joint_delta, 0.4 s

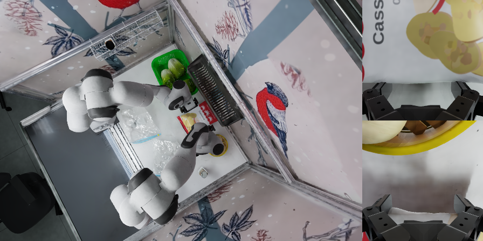R joints 14 28 -4 -120 47 148 15, 585 -165 51, 8 37 -92, -100 0 -9, 85. L joints -25 33 1 -112 -43 152 59, 584 13 48, 7 -37 -93, -100 0 -8, 80. Camera 430 -113 1177, 4 8 -100, 86 -51 0

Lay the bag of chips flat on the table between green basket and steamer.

R502567506547500518501501 L498565499550504514498499
